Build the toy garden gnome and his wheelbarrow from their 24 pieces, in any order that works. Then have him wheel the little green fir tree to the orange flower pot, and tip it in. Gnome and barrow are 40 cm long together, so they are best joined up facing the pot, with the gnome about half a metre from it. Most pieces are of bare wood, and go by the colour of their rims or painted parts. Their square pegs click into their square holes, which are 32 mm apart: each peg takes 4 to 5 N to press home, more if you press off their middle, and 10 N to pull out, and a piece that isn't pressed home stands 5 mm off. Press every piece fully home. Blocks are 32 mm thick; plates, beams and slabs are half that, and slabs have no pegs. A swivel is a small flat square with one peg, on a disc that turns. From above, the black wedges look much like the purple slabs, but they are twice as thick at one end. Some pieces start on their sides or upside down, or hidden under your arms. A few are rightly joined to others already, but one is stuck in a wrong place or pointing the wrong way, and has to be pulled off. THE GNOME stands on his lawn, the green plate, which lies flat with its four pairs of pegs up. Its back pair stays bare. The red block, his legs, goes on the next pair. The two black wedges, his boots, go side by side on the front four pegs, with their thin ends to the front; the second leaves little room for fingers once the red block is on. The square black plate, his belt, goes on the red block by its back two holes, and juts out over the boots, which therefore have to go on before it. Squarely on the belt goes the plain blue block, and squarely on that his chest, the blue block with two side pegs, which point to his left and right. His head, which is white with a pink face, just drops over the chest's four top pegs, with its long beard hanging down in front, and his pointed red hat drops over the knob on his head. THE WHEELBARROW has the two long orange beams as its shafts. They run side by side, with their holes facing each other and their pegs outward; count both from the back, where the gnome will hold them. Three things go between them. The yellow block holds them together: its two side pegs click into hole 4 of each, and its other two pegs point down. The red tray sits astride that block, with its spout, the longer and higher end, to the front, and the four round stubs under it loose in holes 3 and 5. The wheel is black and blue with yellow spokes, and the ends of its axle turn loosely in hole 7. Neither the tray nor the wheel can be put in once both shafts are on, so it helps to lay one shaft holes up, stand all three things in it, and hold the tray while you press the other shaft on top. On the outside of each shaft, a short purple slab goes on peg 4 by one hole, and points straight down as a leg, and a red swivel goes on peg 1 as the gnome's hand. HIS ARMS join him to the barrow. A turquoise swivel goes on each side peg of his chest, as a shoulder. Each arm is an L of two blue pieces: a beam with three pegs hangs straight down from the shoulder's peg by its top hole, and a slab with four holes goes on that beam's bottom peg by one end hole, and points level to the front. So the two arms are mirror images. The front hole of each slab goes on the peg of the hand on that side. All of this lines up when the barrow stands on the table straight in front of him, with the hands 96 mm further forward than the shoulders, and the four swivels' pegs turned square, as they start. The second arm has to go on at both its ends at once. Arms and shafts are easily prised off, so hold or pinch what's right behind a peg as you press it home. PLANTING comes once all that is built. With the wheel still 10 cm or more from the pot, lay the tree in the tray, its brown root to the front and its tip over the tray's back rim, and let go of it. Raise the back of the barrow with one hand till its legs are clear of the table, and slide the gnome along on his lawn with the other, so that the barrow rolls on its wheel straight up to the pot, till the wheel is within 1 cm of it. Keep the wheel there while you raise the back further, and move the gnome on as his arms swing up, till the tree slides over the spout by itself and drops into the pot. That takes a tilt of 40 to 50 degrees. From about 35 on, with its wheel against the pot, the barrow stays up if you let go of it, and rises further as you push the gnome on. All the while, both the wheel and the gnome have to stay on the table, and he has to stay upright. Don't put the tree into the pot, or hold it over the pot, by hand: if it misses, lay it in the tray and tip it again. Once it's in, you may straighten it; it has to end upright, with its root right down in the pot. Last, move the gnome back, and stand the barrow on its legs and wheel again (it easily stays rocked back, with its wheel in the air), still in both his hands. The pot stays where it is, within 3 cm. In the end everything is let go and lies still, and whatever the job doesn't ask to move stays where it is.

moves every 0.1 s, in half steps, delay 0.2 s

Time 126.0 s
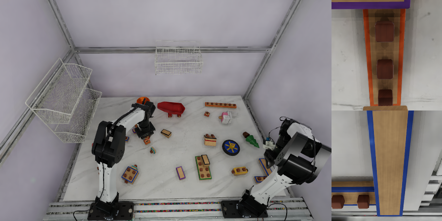C549 R644701329502594466600499503056 L479707376502600502588498548030

L500506500
L500512500
L500518500
L498524496
L497528494
L497524490
L497520490
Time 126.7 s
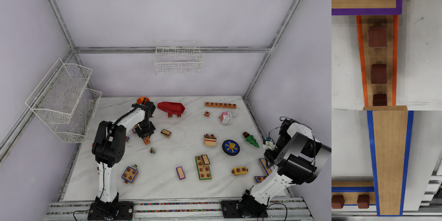C549 R644701329502594466600499503056 L479708377502600504588496548030

L495514491
L495514489
L495514489
L494514487
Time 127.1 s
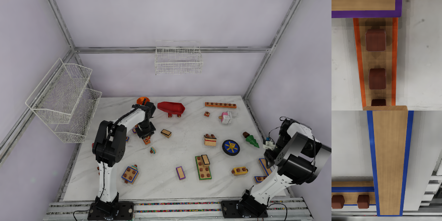C549 R644701329502594466600499503056 L479709377502600504588496548030

L494512487
L494512487
L495512489
L495512489
L495512489
L495512489
L494512487
L495510489
L497508492
L498504496
L498504496
L498504496
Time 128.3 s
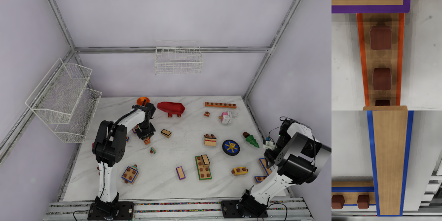C549 R644701329502594466600499503056 L479710376502600503588497548030

L498504496
L498504496
L498504496
L498502496
L500502498
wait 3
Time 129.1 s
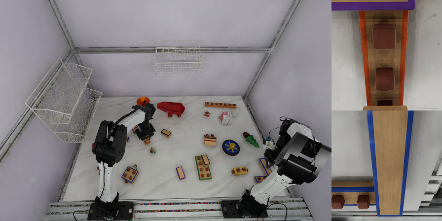C549 R644701329502594466600499503056 L479711376502600502588498548030

L500504500
L500510500
L500508500
L500506502
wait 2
L500502500
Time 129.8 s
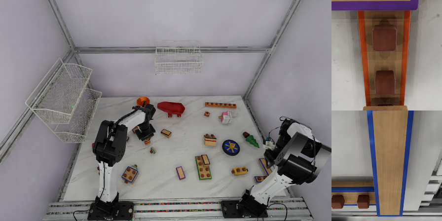C549 R644701329502594466600499503056 L479712376502600502588498548030

L498506500
L498508498
L498506498498500502490
L498504498
hold
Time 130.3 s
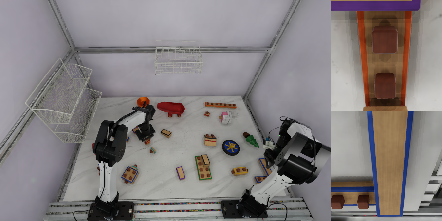C549 R644701329502594466600499503056 L479713375502600502588498548030

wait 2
L497512492496500502490
L496520488494500503490
L494526487492500503490
L494526485492500503490
L494528483492500503490
L493528481490500503490
L493534479490500503490
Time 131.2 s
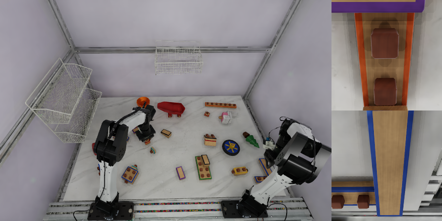C549 R644701329502594466600499503056 L479714375501600501588498548030

L491538475489500505490
L490542473489500505490
L490542473489500505490
L490542473489500505490
L490542473487500506490
L490542473487500506490
L490542473487500506490
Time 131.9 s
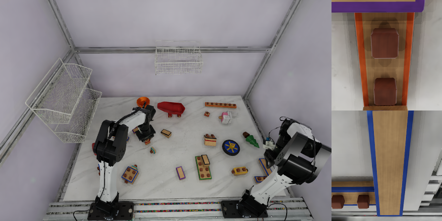C549 R644701329502594466600499503056 L479714375501600502588498548030

L490542473487500506490
L490542473487500506490
L490542473487500506490
L490546469485500506490
L490550467485500506490
L487556463483500506490
L487558461481500507490
L487556461481500507490
L487556461481500507490
L487556461481500507490
L487556461481500507490
L487556461481500507490
L487556461481500507490
L487556461481500507490
L487556461481500507490
R495482525506500497533 L490546469485500506490
R488464548514498496533 L493536475488500504490
R484450565518498496518 L493528481490500503490
R479452571522502497500 L496520486494500503490
R475456572524508499500 L499510494496500501490
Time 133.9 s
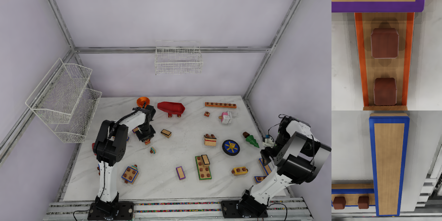C549 R644699334505595469600496505088 L479714375501600502588498548030

R471462572526510499500 L500502500500500500490
R470466579528510500500 L500502500500500500526
R468468583529512502500 L500502498500500500526
R471470584531512502500 L500502498500500500523
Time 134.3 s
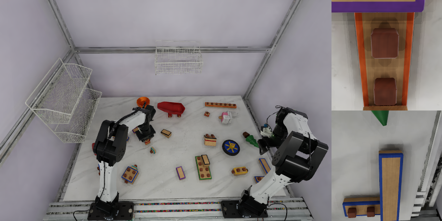C549 R641692346508598481600492505089 L479714375501600502588498548031

R471474586531514504500
R469480591531514506500
R470480595531512508500
R468482599533512508500
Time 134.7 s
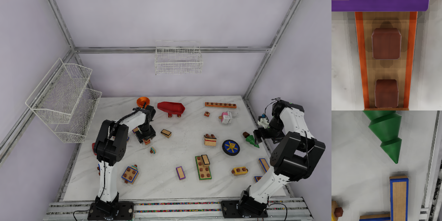C549 R636686357508599494600492501089 L479715375501600501588498548055

R466484599532512510500 L500496502
R468484599532512510500 L502496504
R467482601534510510500 L502496502
R465482603534510512500 L500496502
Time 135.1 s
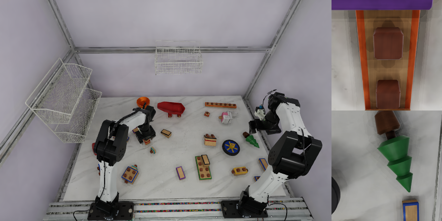C549 R631682370506599508600494496089 L479715375501600501588498548055

R465482601534510512500 L500496502
R463480606534508512500 L502486502
R463480608534508512500 L500476502
R463478608534506512500 L502468502
